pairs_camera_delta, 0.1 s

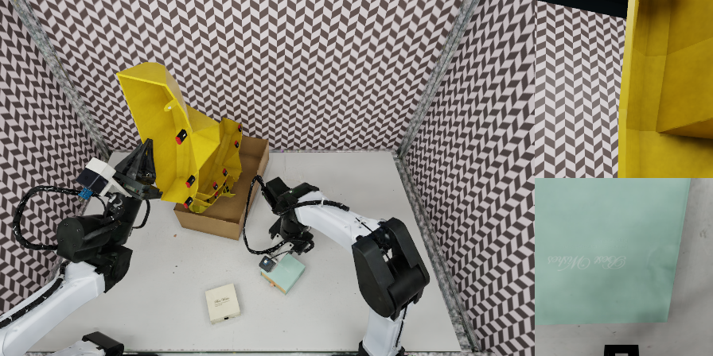R 58 194 861, -3 60 80, -78 -51 35, 13. L -223 -61 572, 38 -92 -8, 89 39 -22, 3. Camera 870, 0 -64 -77

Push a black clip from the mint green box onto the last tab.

R: position x=-9 y=-19 z=-12 rotation rx=+3.4 ry=-1.9 rz=+2.2 grip=-13 | L: position x=+0 y=+0 z=+0 rotation rx=-0.1 ry=+0.0 rz=+0.0 grip=-3
